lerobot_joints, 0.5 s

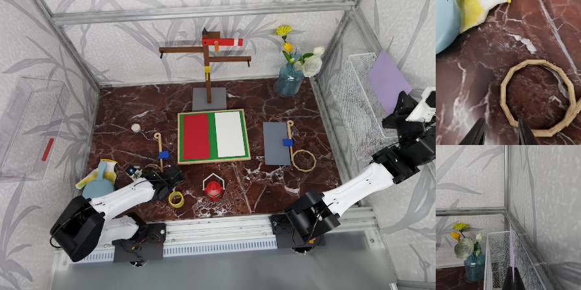R joints -66 63 64 8 -56 7, 253 -531 451, 98 -17 10, -17 -99 1, 1. L joints -44 71 30 -52 -40 -96, 180 281 54, 41 49 -77, 78 -63 1, 33. Camera -135 4 987, 45 -2 -89, -7 -100 -1
{"right_j1.pos": -65.8, "right_j2.pos": 63.0, "right_j3.pos": 63.8, "right_j4.pos": 8.1, "right_j5.pos": -55.9, "right_j6.pos": 6.8, "right_grip.pos": 1, "left_j1.pos": -43.7, "left_j2.pos": 70.8, "left_j3.pos": 29.7, "left_j4.pos": -52.1, "left_j5.pos": -39.8, "left_j6.pos": -96.4, "left_grip.pos": 35}

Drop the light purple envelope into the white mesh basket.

{"right_j1.pos": -66.0, "right_j2.pos": 61.4, "right_j3.pos": 62.6, "right_j4.pos": 9.2, "right_j5.pos": -56.1, "right_j6.pos": 7.4, "right_grip.pos": 0, "left_j1.pos": -43.7, "left_j2.pos": 70.8, "left_j3.pos": 29.7, "left_j4.pos": -52.1, "left_j5.pos": -39.8, "left_j6.pos": -96.4, "left_grip.pos": 36}
